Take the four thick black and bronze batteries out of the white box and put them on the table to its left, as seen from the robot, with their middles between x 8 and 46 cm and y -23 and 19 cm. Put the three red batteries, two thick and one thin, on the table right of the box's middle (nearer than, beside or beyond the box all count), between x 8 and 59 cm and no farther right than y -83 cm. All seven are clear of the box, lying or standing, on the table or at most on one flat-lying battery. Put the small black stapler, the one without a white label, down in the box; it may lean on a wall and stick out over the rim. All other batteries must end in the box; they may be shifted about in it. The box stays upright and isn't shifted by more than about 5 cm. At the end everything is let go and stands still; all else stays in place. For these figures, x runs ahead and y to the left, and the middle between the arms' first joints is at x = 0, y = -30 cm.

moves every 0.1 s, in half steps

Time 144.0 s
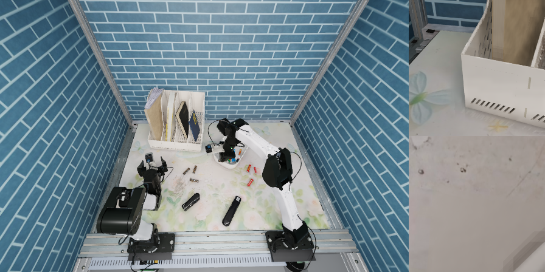C550 R526699370477596486485510598013 L433693372473519594596505527091

R449476477520488505490
R439474471522486505490
R446470478520490505490
R443470474518490504490
R441470474520490505490
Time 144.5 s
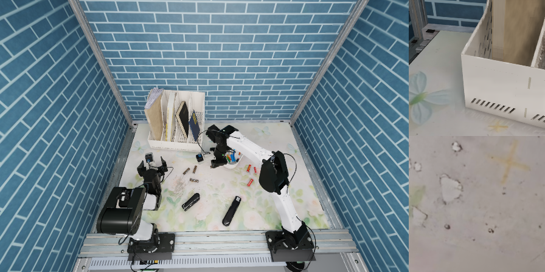C550 R515701362479597488473506596013 L433693372473519594596505527091

R436474469520488505490
R448474479518492504490
R445476474516490504490
R443480474516490504490
R431484472518488504490
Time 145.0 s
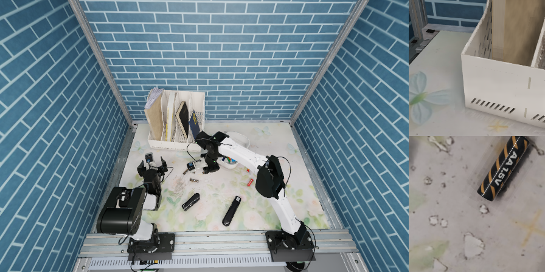C550 R504701354480598491463501593013 L433693372473519594596505527091

R444486482516492504490
R439496477514492504490
R439504477514492502490
R427506472514490502490
R442502482514492502490
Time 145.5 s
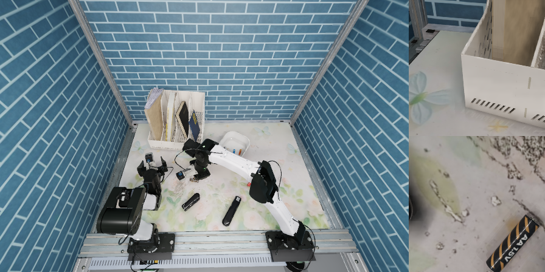C550 R492702345480598494453495588013 L433693372473519594596505527091

R441508477514490502490
R445514476514488502490
R435522475516484502490
R450518485512488502490
R455534488514488504490
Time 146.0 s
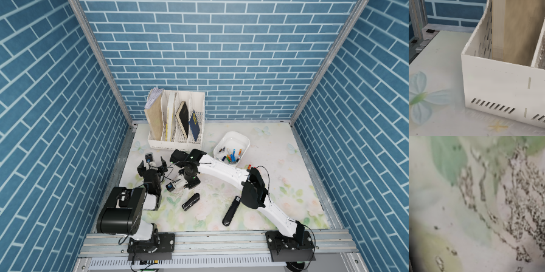C550 R481707338481598497443492582013 L433693372473519594596505527091

R466550495514488504490
R468564498515488506490
R475564509515490506490
R476562513515492508490
R478550515513494510490
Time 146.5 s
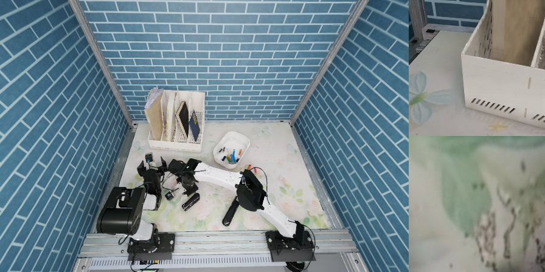C550 R479719335482598499438489577013 L433693372473519594596505527091

R481544518511498510490
R482526516509500507514
R484512516509500507511
R488508512507500505509
R493508509506502503500
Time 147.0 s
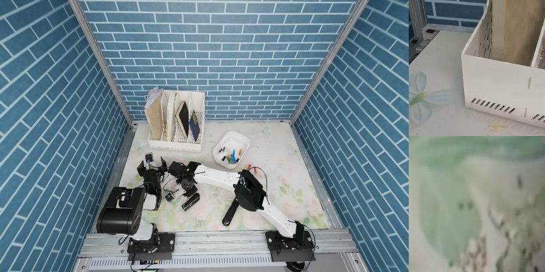C550 R477723336479598501437486576024 L433693372473519594596505527091

R495506509506502501500
R497508508
R497470508
R497432506
R513388494499500496500
